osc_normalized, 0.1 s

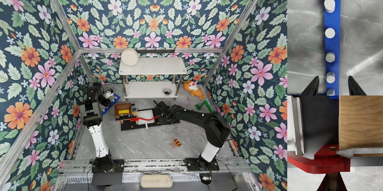R 299 -85 69, 29 2 -96, 12 -99 1, 11. L 470 389 55, 19 -17 -97, -56 -83 3, 48. Camera -125 84 908, 63 -1 -78, -2 -100 0

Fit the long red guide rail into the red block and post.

[-0.013, -0.009, -0.006, -0.008, 0.018, 0.001, 0.29, 0.000, 0.000, 0.000, 0.000, 0.000, 0.000, -0.04]
